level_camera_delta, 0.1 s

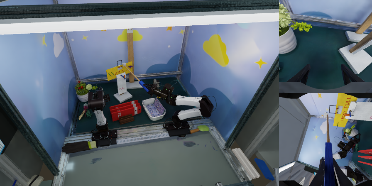R 39 717 988, -90 -25 37, -18 96 21, 18. L -343 950 1132, -11 44 89, 98 -12 18, 79. Camera 1051, 0 62 78, 100 0 0

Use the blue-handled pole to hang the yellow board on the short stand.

R524510478499503497482 L511477501509517501493
